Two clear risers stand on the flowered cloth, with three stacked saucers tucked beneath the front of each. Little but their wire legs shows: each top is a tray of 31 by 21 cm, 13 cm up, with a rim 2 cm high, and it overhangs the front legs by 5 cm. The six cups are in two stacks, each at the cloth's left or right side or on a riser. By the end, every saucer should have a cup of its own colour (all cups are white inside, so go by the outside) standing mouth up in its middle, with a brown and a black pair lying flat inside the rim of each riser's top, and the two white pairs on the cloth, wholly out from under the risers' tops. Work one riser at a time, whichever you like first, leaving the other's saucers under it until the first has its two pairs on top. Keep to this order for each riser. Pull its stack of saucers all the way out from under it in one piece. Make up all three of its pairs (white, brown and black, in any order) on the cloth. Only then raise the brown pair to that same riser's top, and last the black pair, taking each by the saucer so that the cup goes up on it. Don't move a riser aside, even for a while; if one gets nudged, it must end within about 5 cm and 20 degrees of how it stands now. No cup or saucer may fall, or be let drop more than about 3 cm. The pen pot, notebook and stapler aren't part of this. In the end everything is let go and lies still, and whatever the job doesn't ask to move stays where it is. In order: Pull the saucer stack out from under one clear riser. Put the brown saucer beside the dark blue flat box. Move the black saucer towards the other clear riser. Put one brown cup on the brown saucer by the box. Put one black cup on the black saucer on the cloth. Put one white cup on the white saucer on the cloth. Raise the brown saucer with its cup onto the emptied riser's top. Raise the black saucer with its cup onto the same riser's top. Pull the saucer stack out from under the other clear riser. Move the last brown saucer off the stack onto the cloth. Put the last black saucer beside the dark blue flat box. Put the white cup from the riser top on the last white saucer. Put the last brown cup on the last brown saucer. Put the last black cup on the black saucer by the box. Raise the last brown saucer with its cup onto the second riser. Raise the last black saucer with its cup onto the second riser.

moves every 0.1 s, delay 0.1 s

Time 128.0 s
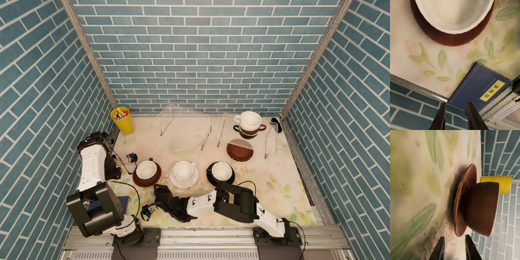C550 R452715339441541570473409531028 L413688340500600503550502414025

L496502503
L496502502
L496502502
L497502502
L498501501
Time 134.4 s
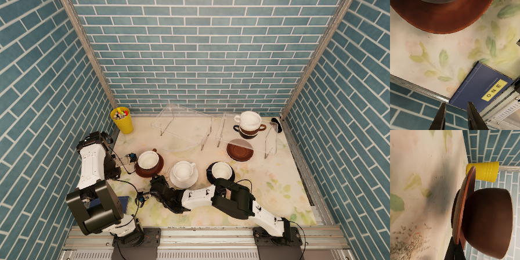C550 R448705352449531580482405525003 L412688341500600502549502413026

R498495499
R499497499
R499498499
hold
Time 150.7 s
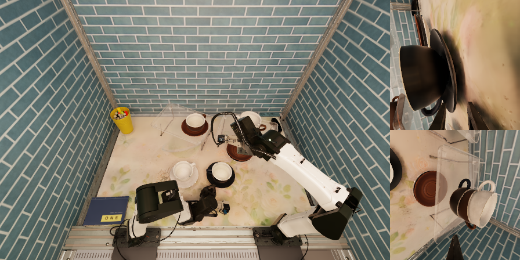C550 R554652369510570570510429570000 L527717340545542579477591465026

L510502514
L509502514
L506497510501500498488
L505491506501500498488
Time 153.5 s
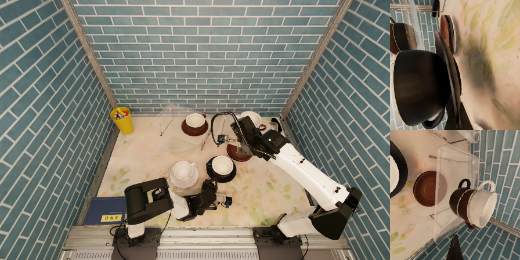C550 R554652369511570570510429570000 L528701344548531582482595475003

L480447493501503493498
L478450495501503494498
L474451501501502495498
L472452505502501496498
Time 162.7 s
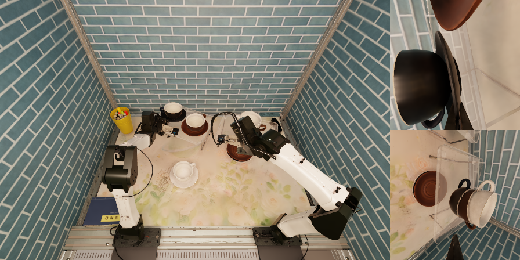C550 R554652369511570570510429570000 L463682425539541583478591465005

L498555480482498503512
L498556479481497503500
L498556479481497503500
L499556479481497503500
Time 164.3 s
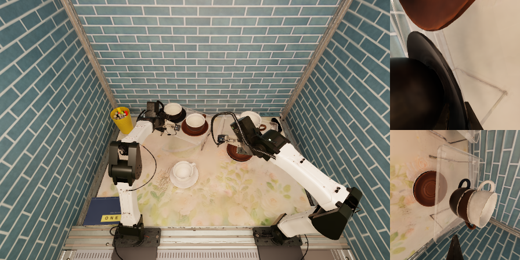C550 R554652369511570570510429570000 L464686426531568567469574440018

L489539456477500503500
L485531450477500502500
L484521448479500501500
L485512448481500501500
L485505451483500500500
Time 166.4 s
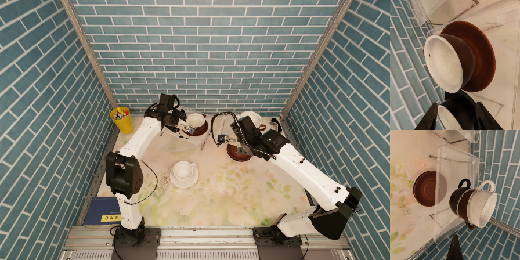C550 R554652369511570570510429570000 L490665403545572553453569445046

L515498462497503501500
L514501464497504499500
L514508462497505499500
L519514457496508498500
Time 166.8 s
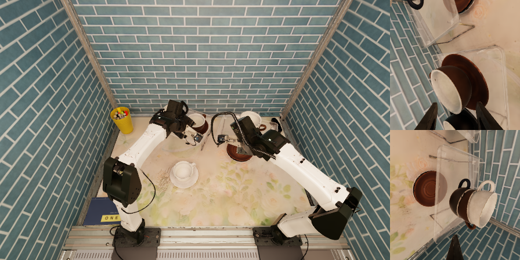C550 R554652369511570570510429570000 L500665393550570551450572451046

L516511463495507499500
L519510465497507498500
L519514465497507497500
L521520461497509497500
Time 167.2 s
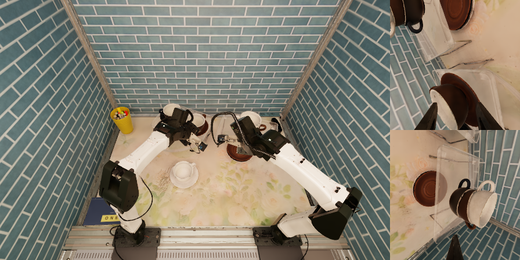C550 R554652369511570570510429570000 L507669386555568549448573457046

L526524466498509496500
L528525474499508495500
L525525481500506495500
L526525487501504493500
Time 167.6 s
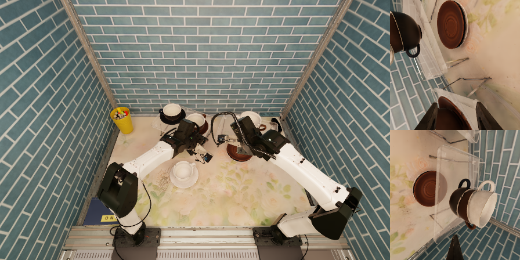C550 R554652369511570570510429570000 L517677377563563545447577465046

L528530492501503492500
L527534494500503492500
L527540497499501493500
L526540498499499493500
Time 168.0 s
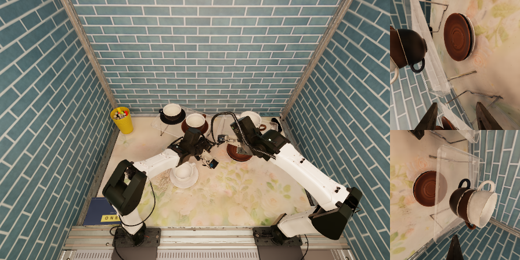C550 R554652369511570570510429570000 L526683376569555546453583472046

L523535499499498493500
L522536500499495494500
L522537503500492494500
L522539504500491495500
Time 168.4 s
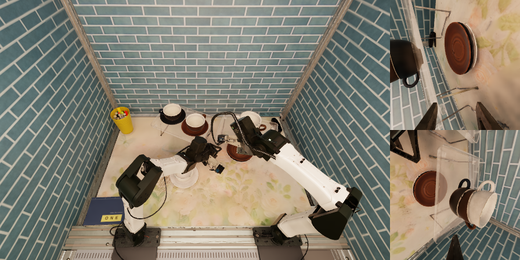C550 R554652369511570570510429570000 L535693376574547548460588475046

L521540502500489496500
L517536501499488497500
L513530501499488498500
L509526502499489499500
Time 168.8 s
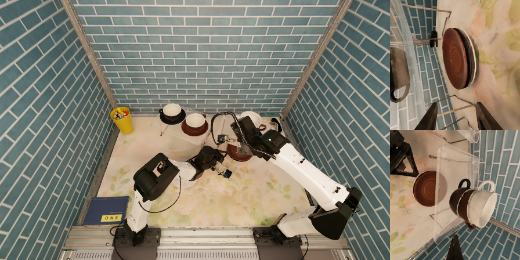C550 R554652369511570570510429570000 L544703376574540555467592477046

L506523504498490500500
L504520505498491500500
L503516507497493501500
L502514508496495502500
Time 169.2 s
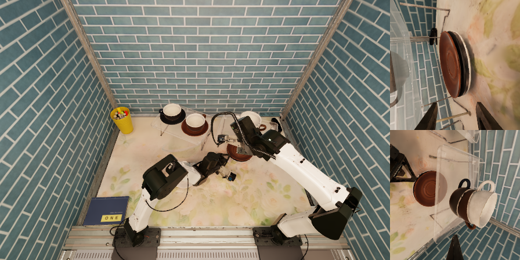C550 R554652369511570570510429570000 L548707376571536560472593477046

L502514508495497503500
L502517507495498504500
L501521506494499506500
L500523504494499506500
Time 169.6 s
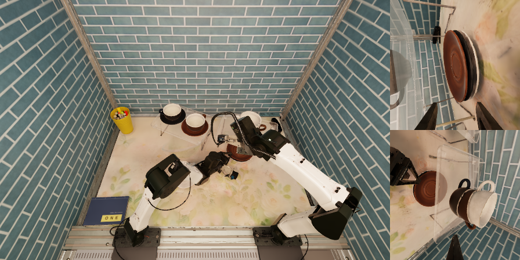C550 R554652369511570570510429570000 L551707378571534562475594478046

L498522502493499506500
L496521500493499507500
L494521499493498507500
L494521499493498507500
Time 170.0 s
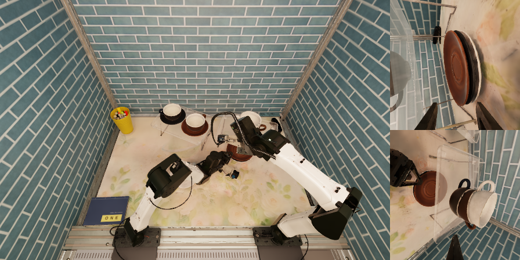C550 R554652369511570570510429570000 L552707379571533562475594478046

L494522499493498507500
L494522499493499507500
L494521498493499507500
L495519497494499506500
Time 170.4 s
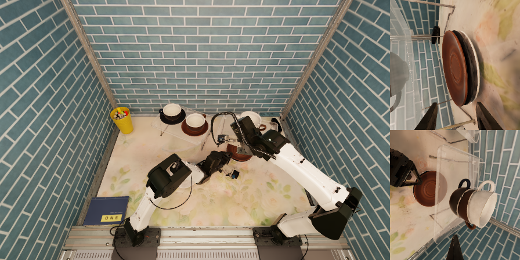C550 R554652369511570570510429570000 L552708379571535561474594477046

L496515497495499505500
L497510498497500503500
L498505500
hold
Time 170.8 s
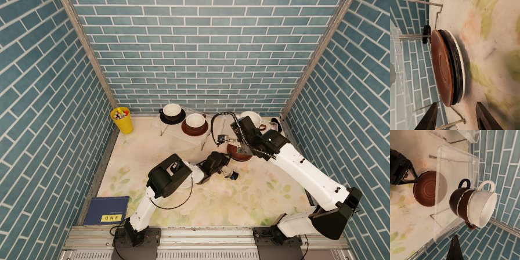C550 R554652369511570570510429570000 L551712378569541560469591472046

hold
L500498501
L500498501
L500498501
L500498501
L500498501
L500498501
L500498501
L500498501
L500498501
L500498501
L500498501
hold
R500500500500500500507 L508495507502499498500
L515492514503499497500
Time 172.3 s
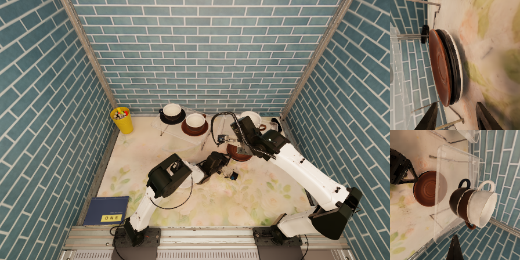C550 R554652369511570570510429570000 L551712379569542560469591472046

L519495517503499497500
L517502515
L513508511
L511509510
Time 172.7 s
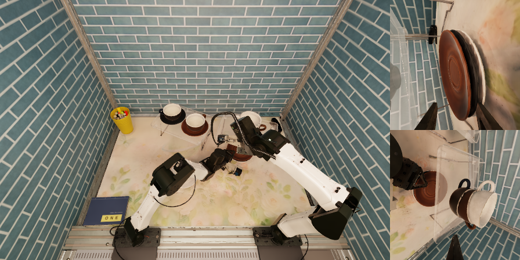C550 R554652369511570570510429570000 L557710384570536561473593476046

L511506510
L511505511
L504510505499500501495
L498516499499500501495
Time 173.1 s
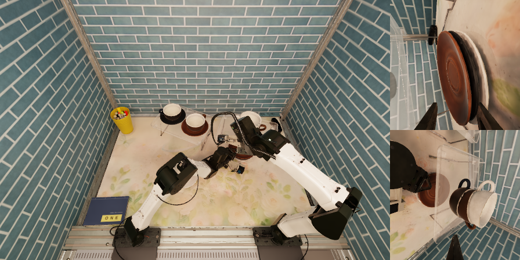C550 R554652369511570570510429570000 L561711387570536562473593476046

L495515496499500502494
L494514496499500502494
L494514497498500502494
L495513497498500502494
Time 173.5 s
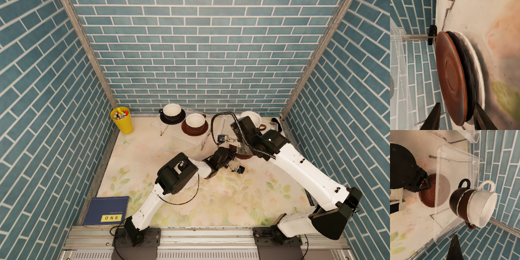C550 R554652369511570570510429570000 L561712388570536562474593476038

L495512497498500502494
L495511497499500502494
L495510498499500502494
L496509498499500502494
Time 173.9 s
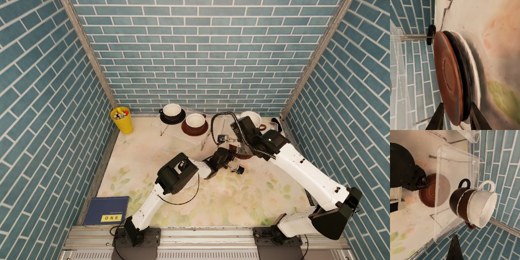C550 R554652369511570570510429570000 L560713387570536562473593476029

L497508498499500502494
L498507499499500502494
L499506499499500502494
L499505499499500501494
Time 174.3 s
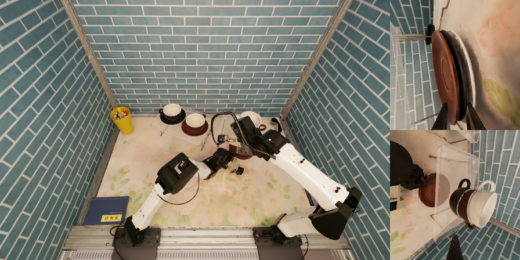C550 R554652369511570570510429570000 L560714387570536562473593476021

L499503499499500501494
L499502500499500501494
L500501500499500501494
L500501500499500500495
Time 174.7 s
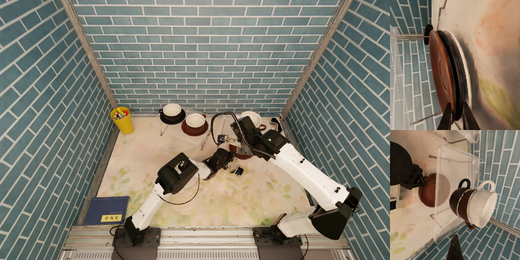C550 R554652369511570570510429570000 L559715387570537561472593475012

L500500500500500500495
L500499500500500500495
L501498501500500500495
L501498501500500500495
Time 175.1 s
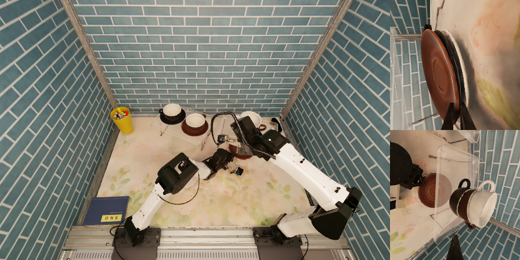C550 R554652369511570570510429570000 L559715387569538561472592475008

L501498501500500499495
R499501500 L496490496501498498507
R498501500500499501500 L492482492502496497500
R493515503496497502500 L486482485502494496500
R489529507492495503500 L483481479501493497500
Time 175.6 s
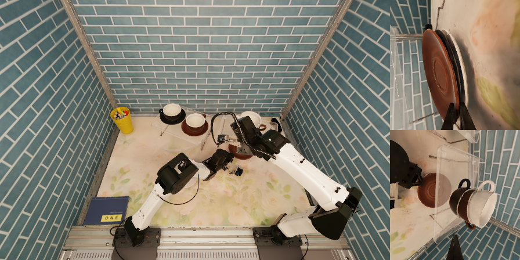C550 R554652369510571570510429570000 L557715385569537562473593475008

R486535508490494503500 L485481482501493496500
R487545509487493502500 L485481480501492496500
R487547507486493502500 L484482476501492495500
R488542506488493502500 L485482476501492495500
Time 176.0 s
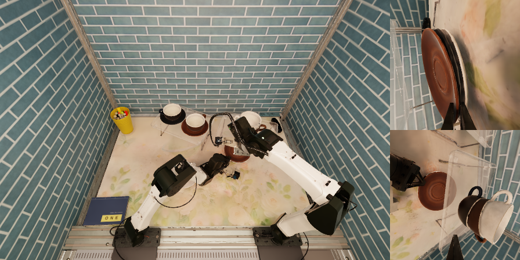C550 R552662371507577563509436577000 L551715380565538566473593473008

R488544505487493502500 L484482473500492495500
R488546504487493502500 L484483472500492495500
R490543503488494501500 L485483473500493495500
R491546501487494501500 L485484471501493495500
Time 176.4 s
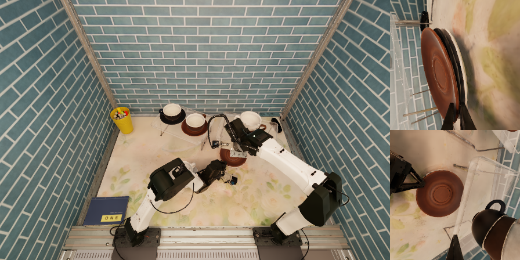C550 R549674373505584554506446584000 L545715372560538571475592471008

R492547500487494502500 L485485470501492494500
R493545500487494502500 L486485471500493494500
R494548499486494502500 L487485470500493494500
R493549498486493502500 L487486470500493494500
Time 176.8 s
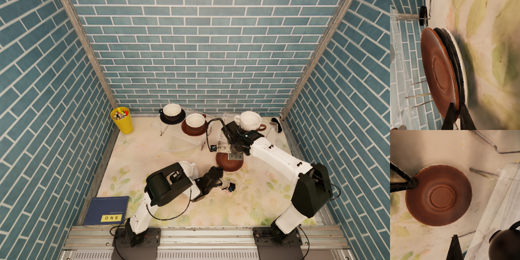C550 R548687374503590543503457590000 L539715364555538574477592469008

R494546496487494502500 L488486472500493495500
R496543494490495501500 L488488470500494495500
R498540493493497501500 L488490468500494495500
R499528493496497501500 L489492468500495495500
